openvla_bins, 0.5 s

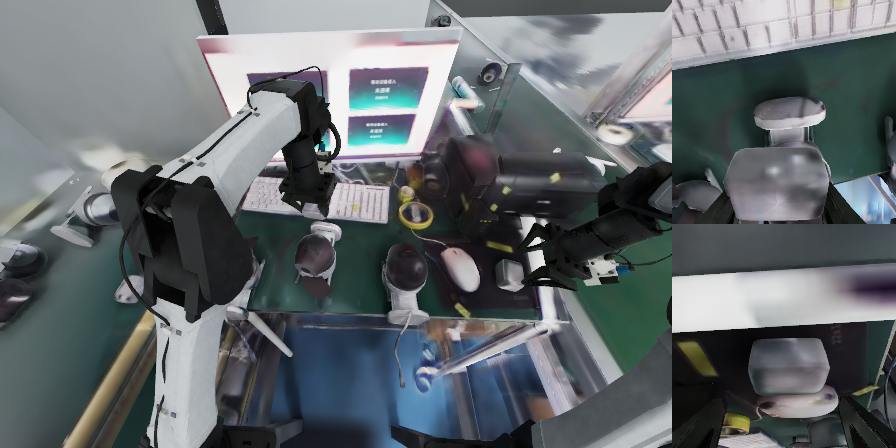R 414 90 512, -28 51 81, -34 74 -58, 83. L -49 -32 537, 11 61 78, 95 16 -26, 54. Camera 521, -3 -62 -79

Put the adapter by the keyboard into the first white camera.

128 128 128 128 128 128 227 134 139 133 131 121 128 34
